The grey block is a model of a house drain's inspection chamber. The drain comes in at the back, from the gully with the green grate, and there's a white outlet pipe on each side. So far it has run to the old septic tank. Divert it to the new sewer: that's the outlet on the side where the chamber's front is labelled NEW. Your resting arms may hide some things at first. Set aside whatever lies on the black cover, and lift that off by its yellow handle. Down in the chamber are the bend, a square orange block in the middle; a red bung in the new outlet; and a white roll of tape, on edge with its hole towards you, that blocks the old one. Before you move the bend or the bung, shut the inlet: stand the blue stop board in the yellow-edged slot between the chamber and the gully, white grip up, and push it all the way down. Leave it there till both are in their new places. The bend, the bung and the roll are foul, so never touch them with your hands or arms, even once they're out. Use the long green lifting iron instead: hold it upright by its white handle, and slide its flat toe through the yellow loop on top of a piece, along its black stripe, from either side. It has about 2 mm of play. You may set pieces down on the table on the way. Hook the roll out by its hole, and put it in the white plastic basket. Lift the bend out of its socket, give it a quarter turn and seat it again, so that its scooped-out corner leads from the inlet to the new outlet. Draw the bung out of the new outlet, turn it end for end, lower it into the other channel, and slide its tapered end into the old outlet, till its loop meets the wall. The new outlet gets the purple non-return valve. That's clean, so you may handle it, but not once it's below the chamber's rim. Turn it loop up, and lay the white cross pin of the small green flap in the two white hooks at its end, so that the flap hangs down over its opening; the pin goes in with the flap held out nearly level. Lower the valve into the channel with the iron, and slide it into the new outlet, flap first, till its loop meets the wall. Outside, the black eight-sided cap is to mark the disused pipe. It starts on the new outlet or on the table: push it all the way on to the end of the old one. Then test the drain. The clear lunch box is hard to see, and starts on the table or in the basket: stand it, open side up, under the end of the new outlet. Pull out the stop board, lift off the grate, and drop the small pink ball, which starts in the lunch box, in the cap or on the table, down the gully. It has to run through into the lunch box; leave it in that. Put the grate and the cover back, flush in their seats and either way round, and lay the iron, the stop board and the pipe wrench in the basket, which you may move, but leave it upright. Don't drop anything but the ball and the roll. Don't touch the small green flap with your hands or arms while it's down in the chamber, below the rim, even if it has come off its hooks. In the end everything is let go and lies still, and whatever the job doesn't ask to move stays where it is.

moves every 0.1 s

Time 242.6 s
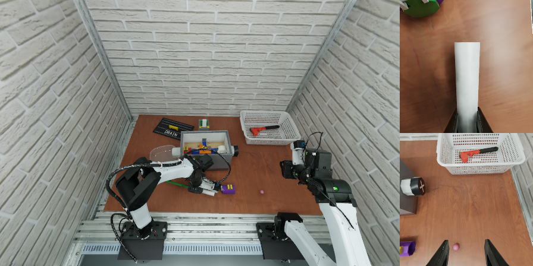C550 R598656339503567574600500496043 L505707328520598494473500404020

R480487534519496503500 L487441508500484488490
R478483534521496504500 L481452506497477483490
R475482531521497505500 L482463505495475480490
R474481529521497506500 L488469505494475479490
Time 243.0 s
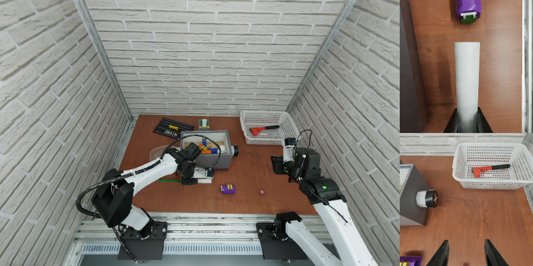C550 R589655347495557582600502505043 L499691332536593502495504400020

R472479526521497508500 L498471506494478477490
R473478523521497510500 L504470509495479475490
R471478519521497511500 L508468512497481472490
R469476516521496513500 L511465515498482470490
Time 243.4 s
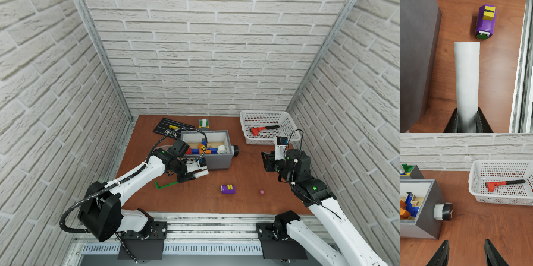C550 R579654352485544589599507513043 L497684335553584508519497402020

R468475513520496514500 L514462517498484468490
R468475510520496515500 L516460519499485467490
R468474506519496517500 L518457519499489466490
R468475503518495518500 L520454519500491465490
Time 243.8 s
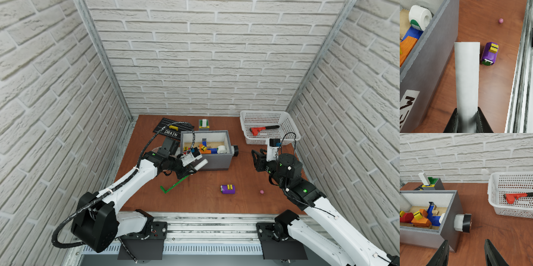C550 R567653353473530592596516523043 L499675340572568516534486407020

R470473499517495519500 L522454519500496465490
R470473496517495520500 L523455518500499466490
R471473491516494521500 L526454516501503467490
R472474489515494522500 L527454514501507468490
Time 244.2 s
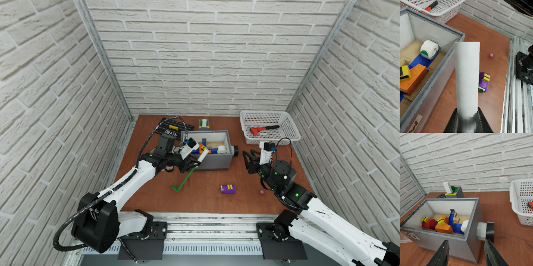C550 R556651351461516591590525535043 L504666345587546518533472410020

R475473486514494524500 L533451510503512471490
R477473483513494525500 L536446508505515473490
R478474484511493525500 L539450504506517476490
R478475485510493525500 L541451503508519478490
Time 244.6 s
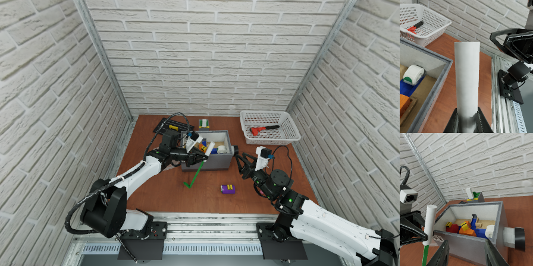C550 R547649345450500587580537547043 L514659348596528507518461410020

R481470500508496521500 L542459500509519482490
R483467513507498516500 L542466499508518485490
R489473517505499511500 L541472497508516488490
R493471514505499509500 L538476496508514490490
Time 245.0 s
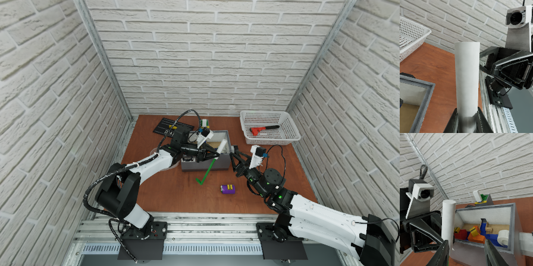C550 R541649348449497586577542548043 L527655349598518492500459409020

R496470505506498509500 L528483495507511492490
R497470501506498509500 L520490495506509494490
R497475500505498507500 L511490496506506494490
R498478500504499506500 L507487498506504494490
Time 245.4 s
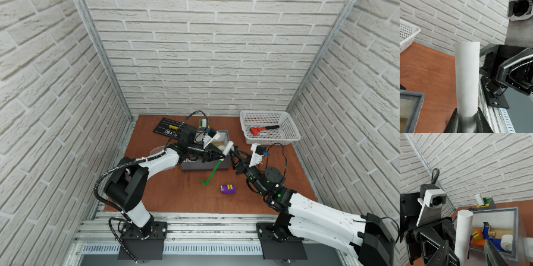C550 R541647349448494585576544549043 L532657348597517485494458409020

R498479500504499506500 L505484499507503494490
R499479500504499506500 L504484499507503494490
R499482500504499505500 L504484498507503494490
R499489500502499503500 L504484498507503494490
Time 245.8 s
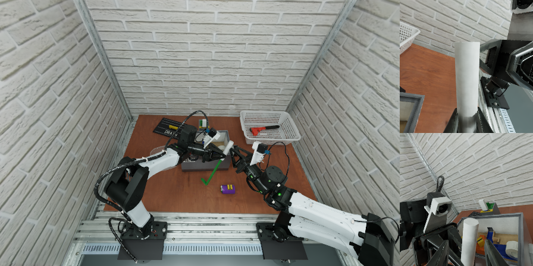C550 R540642349448489585573545551043 L532656348598516484492459409020

R500495500 L503486499506502495490
L502489500505502496490
L501492501504501498490
L501496501
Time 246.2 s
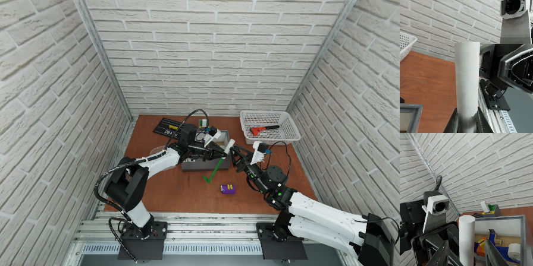C550 R540641349448488584572546551043 L533653347598513483489464407020

hold
L500502500
L500503500
L499503500
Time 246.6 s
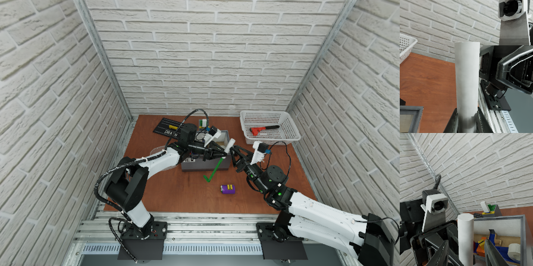C550 R540641349448488584572546551043 L533652347598512483488465407020

L500503500
L500503500
L499503500
L499503500
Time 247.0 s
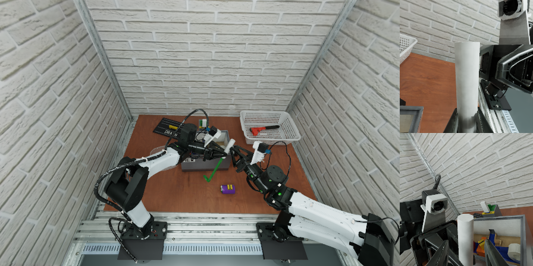C550 R540641349448488584573546551043 L533652347598513483488466407020

L499502500
hold
hold
hold
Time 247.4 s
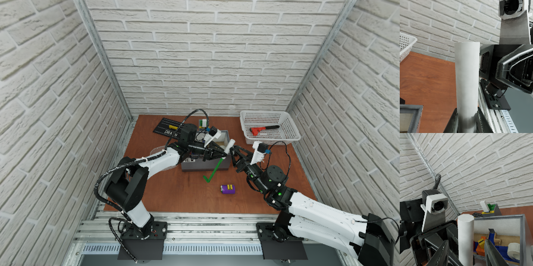C550 R540641349448489585573546551043 L533653347598513483488465407020

hold
R497498505
R493497511501501500500
R488496516
R486494519
R489492515502500502500
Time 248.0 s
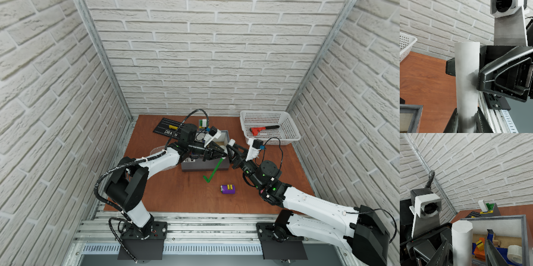C550 R537643355449492586575545549043 L533653347598513483488465407020

R492488510504499503500
R495489504504499503500
R497492502503499503500
R498494501503500502500
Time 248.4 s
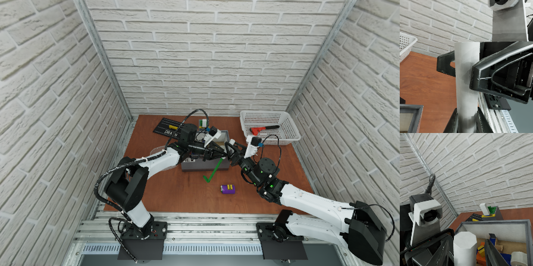C550 R536641356449490585574545550043 L533653347598513483489465407020

R499494501502500502500
R499495501
R499495501
R499496500
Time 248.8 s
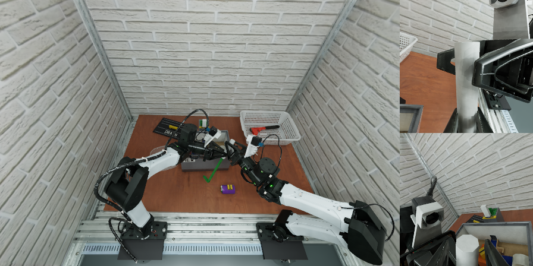C550 R536640356449489585573545550043 L533653347598513483489465407020

R499498500
hold
hold
hold
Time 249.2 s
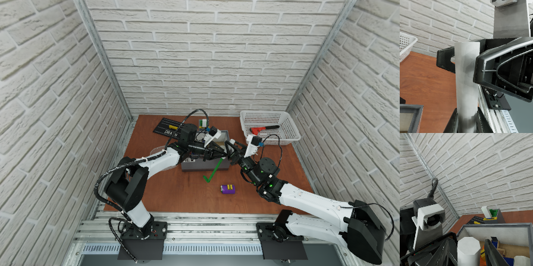C550 R536640356449488585573546551043 L533653347598513483489465407020

hold
R500501500500500500466
R500501500500500500466
R500501500500500500483
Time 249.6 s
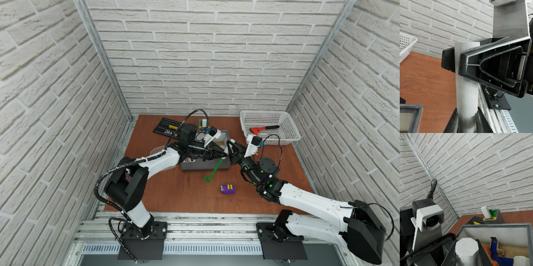C550 R536640357449488585573546550020 L533653347598513483489465407020

R500501500500500500489
R500501500500500500489
R500501500500500500489
hold
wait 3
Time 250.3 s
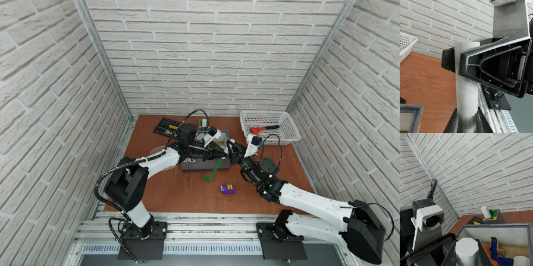C550 R536640357449487585573546550020 L533653347598513483489465407020

L500500500499500500522
L500500500499500500522
L500500500500500500515
hold
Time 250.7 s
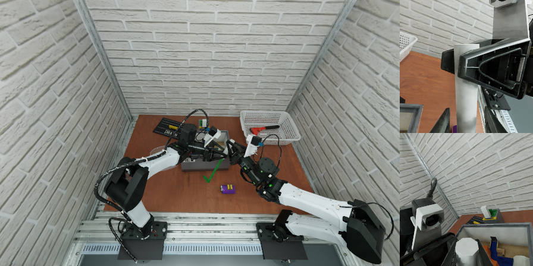C550 R536640357449488585573546550020 L533653347598513483489464407040

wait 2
L491502499499499501500
L482504498497499502500
L474503498497499502500
L470501501
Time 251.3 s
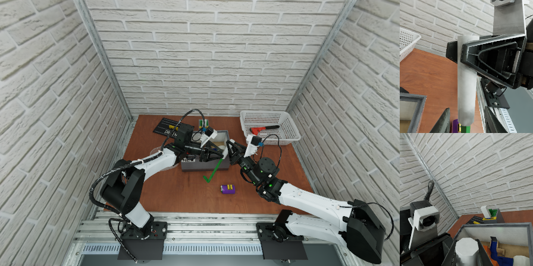C550 R536640357449488585573546550020 L528653348598514486492463408040

L474498502
L480496503500504499500
L487496500501505499500
L493493499503505498500
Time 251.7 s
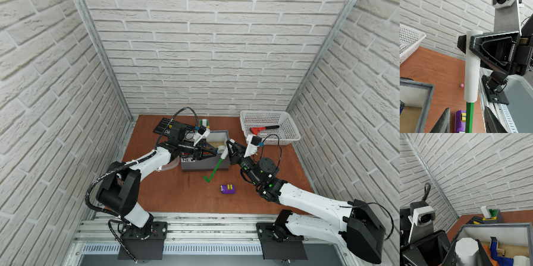C550 R536640357449488585573546550020 L521653350598515487494462408040

L497491498503505498500
L499492498502504498500
L500492499502504498500
L500493499501503498500
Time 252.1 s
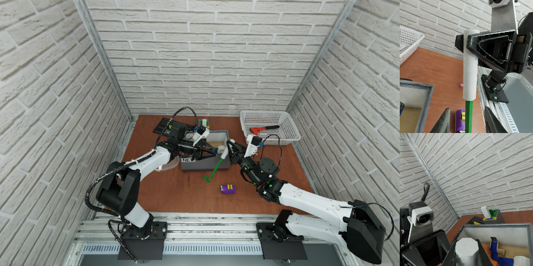C550 R536640357449488585573546550020 L521653349598515486492464407040

L500493499501503498500
L500495500
L500497500
hold
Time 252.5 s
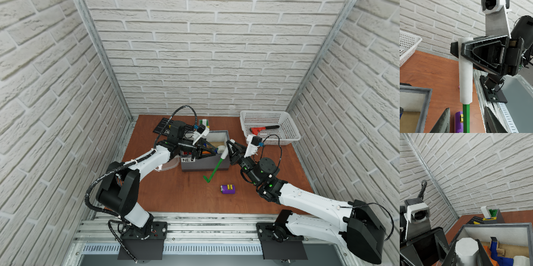C550 R536640357449488585573546550020 L521651349598513484489465407040

hold
L500503501
L500503501
L500503501
L501503501
L501502501
L500502501
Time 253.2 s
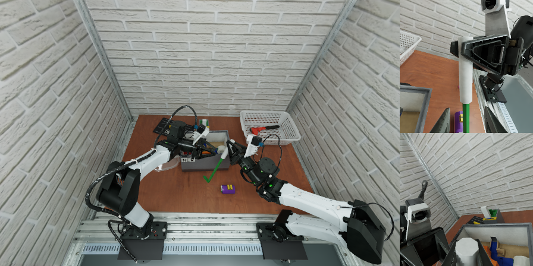C550 R536640357449488585573546550020 L521651349598513483489465407040

hold
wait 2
R504495499500501498490 L493504505502497500500
R507490498500503496490 L486507509505494499500
R512475495503505497490 L478509514507490499500
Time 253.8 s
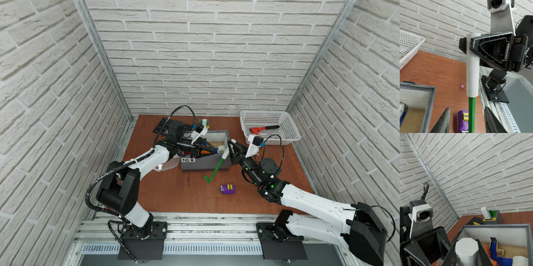C550 R537638356449487585574545550020 L518652352598513487492465407040

R514462495504506497490 L473509515508488500500
R514455495505507498490 L470503514510487500500
R514455495505507498490 L469497514512487499500
R516463494505507497490 L469497512512487499500
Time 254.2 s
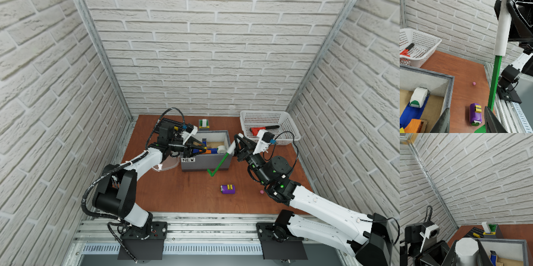C550 R542624353454479586576542550020 L508655357599513500504470405040

R517468495503508495490 L470500511511488500500
R518469495503509495490 L470501510511488500500
R519467494503509495490 L469501509511488501500
R521469494504510494490 L469502508511487501500
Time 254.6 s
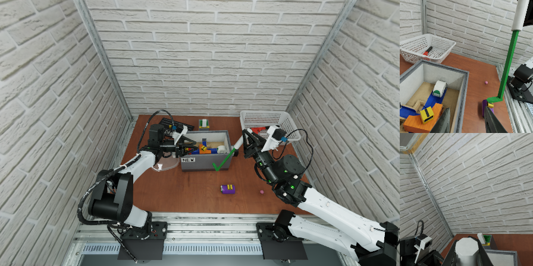C550 R548614350461475589580538546020 L498656361598513513516477404040

R522472495503512493490 L469501507511487501500
R520475500502515489490 L469502505511487501500
R518478505501518486490 L468502505512487502500
R510480515501520485490 L468502504512487502500
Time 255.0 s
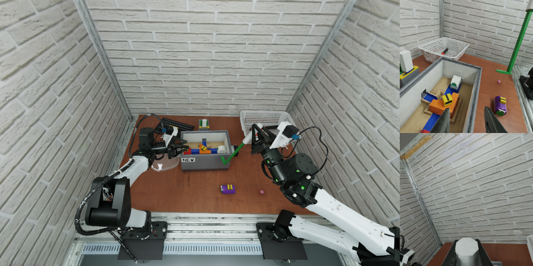C550 R555604349471472592588531537020 L488657363596512527528484405040

R503483522501521484490 L468502503512487503500
R491492529499519484490 L469503501511487503500
R485498531498517485490 L469503500511487503500
R482499529498515487490 L471503499509488503500
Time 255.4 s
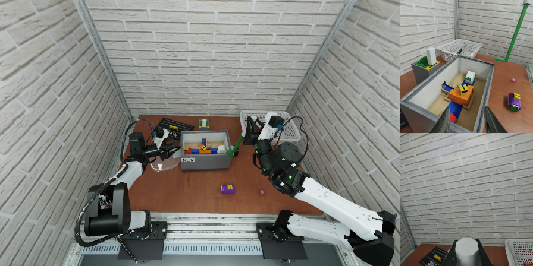C550 R550605359483479596597515521020 L477658364591511540541492409040

R482497526499513489490 L472503499508488503500
R482493525500512492490 L478499499507491503500
R481495526500511493490 L484497499507493503500
R479498526500509493490 L492497499505495502500
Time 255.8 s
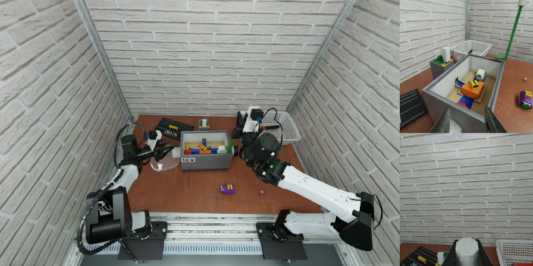C550 R543607368491482598599504510020 L470658364587510548549498413040

R478499524500507494490 L497499498503497502500
R483496518500505496490 L499501498502498501500
R488493512501503498490 L499502498502498501500
R494490505 L499502498
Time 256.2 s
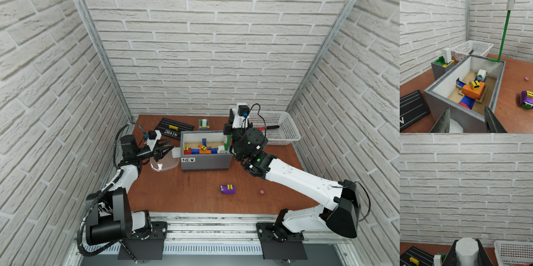C550 R538609373494483598600499506020 L470658364587510549549499413040

R497490502 L499502498
R498492502 L499501499
R497494502
R497494502
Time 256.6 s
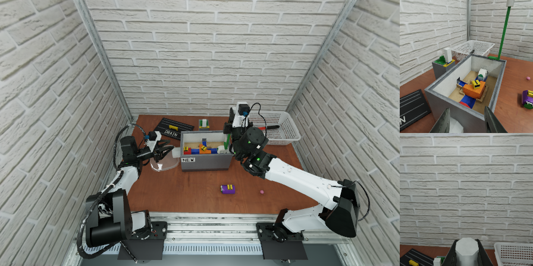C550 R538608374495482598600500505020 L470658364586510550550500413040

R497496502
R497499501
R498502501
R499502500
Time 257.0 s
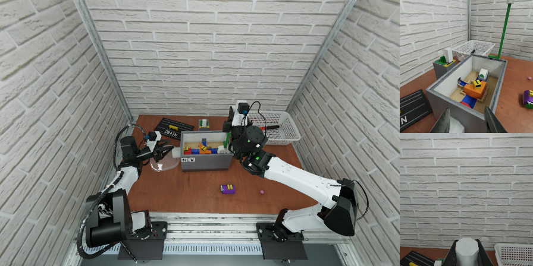C550 R537607374495482598600500505020 L470658364586510550551501414040

R499502500
hold
R502511496500499499490
R504520493500498499490
R507536489501496500490
R510544485503495502490
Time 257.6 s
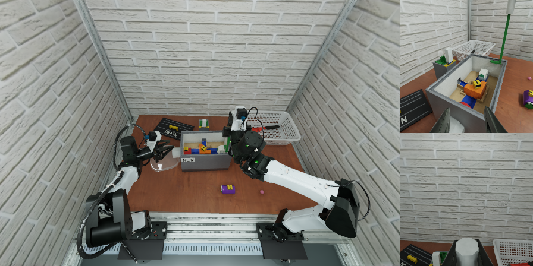C550 R538616373494484599600497505020 L470658364586510550551501414040

R512539484505496505490
R512530484507496508490
R508523489506497506490
R504523493504497504490
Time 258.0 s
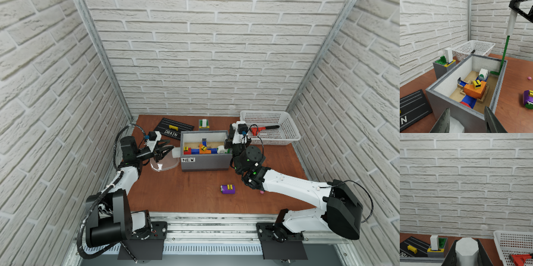C550 R541628370493482598600499507020 L470658364586510550551501414040

R499515497502498502490
R495512500
R493509502
R493507502
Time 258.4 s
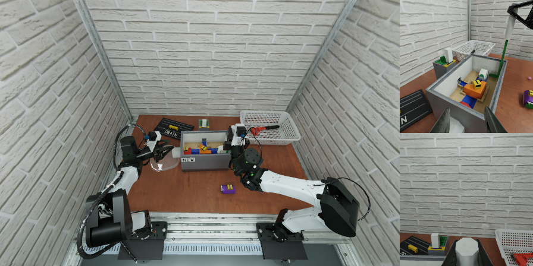C550 R539632370493482598600499507020 L470658364586510550551501414040

R496504500
R497501499
R499498498
R499498498
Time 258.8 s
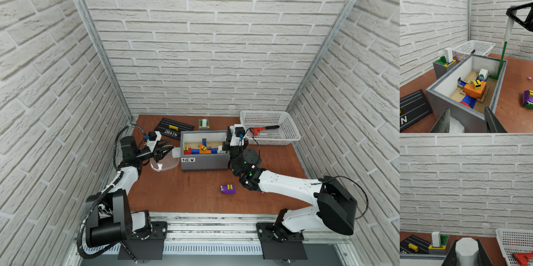C550 R539632371492482598600499507020 L470658364586510550551501414040

R500499499
hold
hold
hold
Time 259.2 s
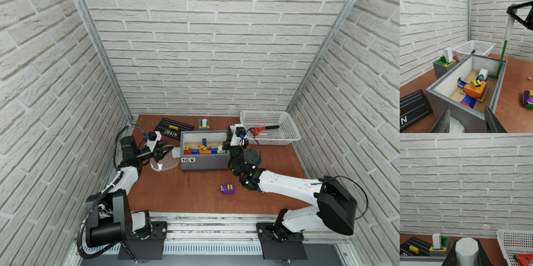C550 R539631370492481598600500508020 L470658364586510550551501414040

R500500502
R501498506500500500490
R500501506
R499504506499501499490
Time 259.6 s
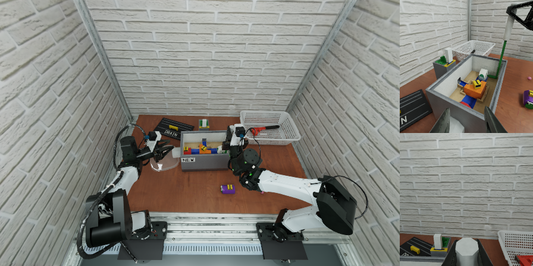C550 R538632371491481598600500509020 L470658364586510550551501414040

R499502505
R500499504
R501496503
R502495502
R502495502
R502495502
R502495502
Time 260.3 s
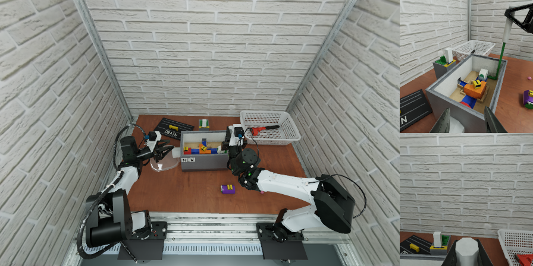C550 R538633371491481598600499509020 L470658364586510550551501414040

R501496502
R501498501
hold
hold
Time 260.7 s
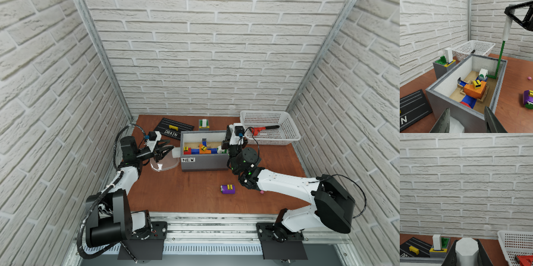C550 R538632372492481598600500508020 L470658364586510550551501414040

hold
R499501503
R498501505
R497502509499501499490
R496502510
R496502512499502499490
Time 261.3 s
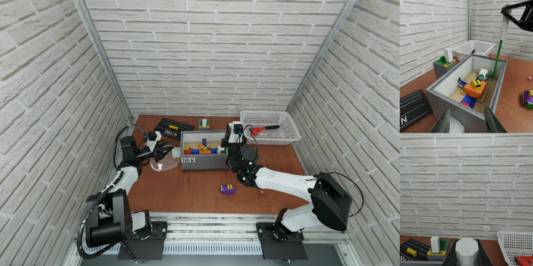C550 R538632375494481598600499506020 L470658364586510550551501414040

R496502512
R496502512499502499490
R498502512
R498502511499502499490
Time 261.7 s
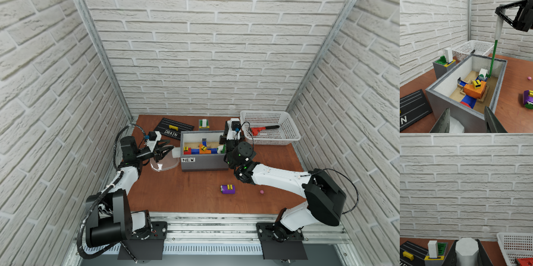C550 R537632379496481598600499504020 L470658364586510550551501414040

R499501511
R498502507
R498502504
R498503501
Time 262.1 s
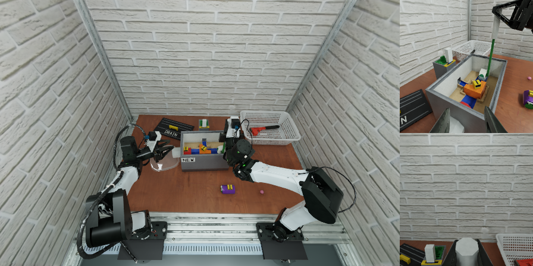C550 R537631381497481598600499503020 L470658364586510550551501414040

R498503501
R498504501
R498503500
R498503500
R498502500
R499502500
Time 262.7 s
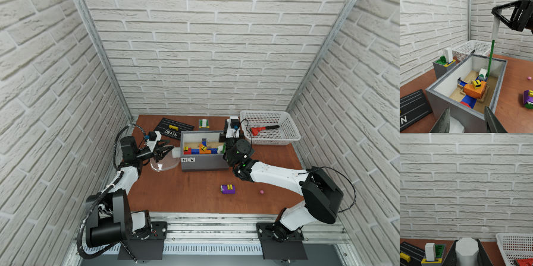C550 R537632381497482598600498503020 L470658364586510550551501414040

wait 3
R501492496502500502490
R502483492503500504490
R501479490504499505490
R500474489505498506490
R499473488503499504490
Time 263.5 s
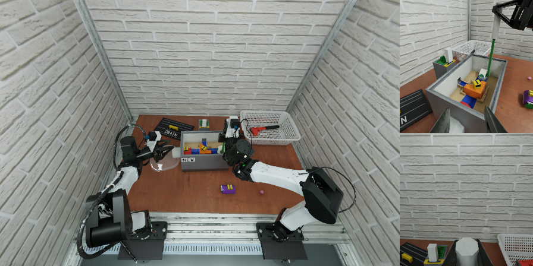C550 R536630380496481598600499504020 L470658364586510550551501414040

R499472489502500502490
R498461491
R500451492501503500490
R496447494500503499490
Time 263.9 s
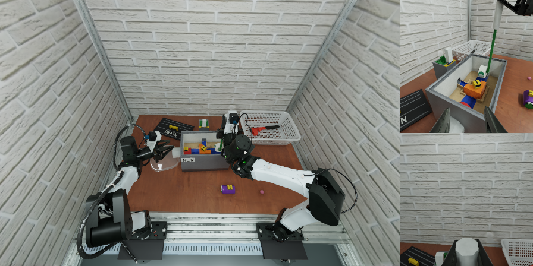C550 R532620379495480598600500506020 L470658364586510550551501414040

R493450496499503496490
R494457496499502496490
R495464496500502496490
R498474497500502497490
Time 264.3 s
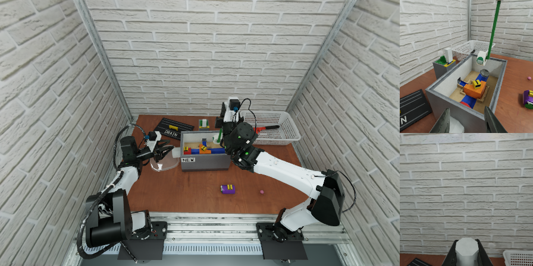C550 R530604378495477597600502506020 L470658364586510550551501414040

R500480498501503498490
R500490499500503498490
R501497499499502498490
R501500498
